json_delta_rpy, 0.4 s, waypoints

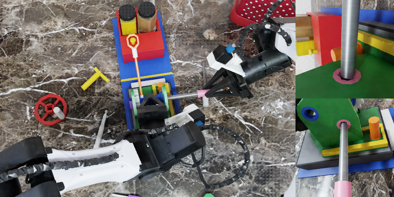R 317 -150 81, -27 84 -47, 95 14 -29, 16. L 286 -6 79, 87 7 -49, -48 -9 -87, 25. Camera 1 -2 853, 36 1 -93, 0 -100 -1

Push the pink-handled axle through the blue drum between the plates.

{"right": {"position": {"x": -1.9, "y": 37.0, "z": 1.8}, "rotation": {"roll": 0.6, "pitch": -1.8, "yaw": 0.6}, "grip": 0.00}, "left": {"position": {"x": 0.0, "y": -0.2, "z": 0.3}, "rotation": {"roll": 0.0, "pitch": 0.1, "yaw": -0.2}, "grip": 0.23}}
